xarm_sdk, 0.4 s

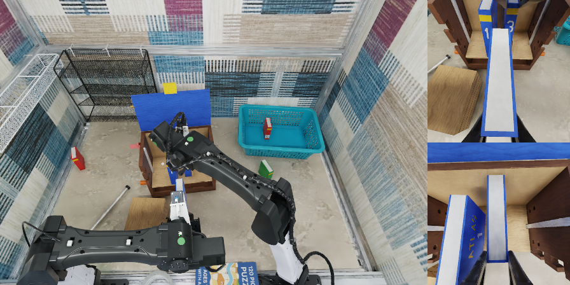R 366 23 219, 61 4 -79, 6 -100 -1, 24. L 165 25 194, 80 9 -60, 11 -99 0, 24. Camera -115 -61 876, 63 -1 -78, -2 -100 0
right.set_servo_cartesian([365.5, 23.4, 219.5, -179.6, -38.0, 3.3])
right.set_gripper_position(226)
left.set_servo_cartesian([164.8, 25.0, 194.0, 180.0, -53.3, 6.5])
left.set_gripper_position(223)

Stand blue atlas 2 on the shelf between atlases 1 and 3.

right.set_servo_cartesian([363.8, 21.5, 217.9, -179.9, -37.4, 3.6])
right.set_gripper_position(369)
left.set_servo_cartesian([165.0, 25.0, 194.3, 180.1, -53.2, 6.4])
left.set_gripper_position(0)
